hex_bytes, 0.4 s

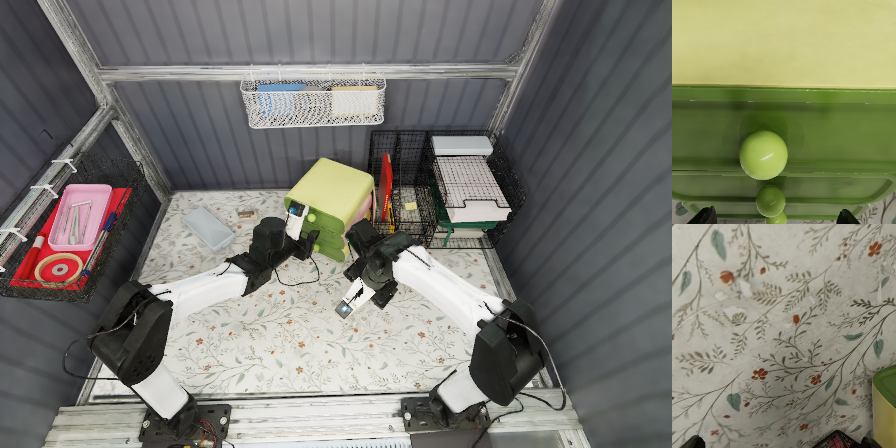R 73 736 379, -13 98 18, -72 -22 66, 76. L -84 695 541, 45 39 81, 87 1 -49, 56. Camera 877, 0 78 63, 100 0 0

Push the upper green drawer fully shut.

80080080080080080026775180761E7F47FF7FB621
